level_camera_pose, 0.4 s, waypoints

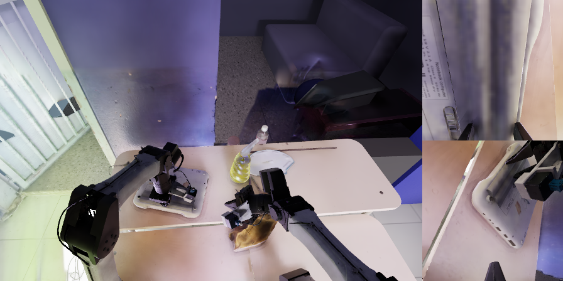R 72 677 344, -74 61 30, -32 -70 64, 0. L -150 747 393, 0 100 -3, -20 -2 -98, 37. Camera 800, 1 73 68, 100 -2 0
R518669336426561530468430564000 L463687348500600497480498402037

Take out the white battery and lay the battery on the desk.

R518669336426560529468430564000 L463677349500600500481500402031
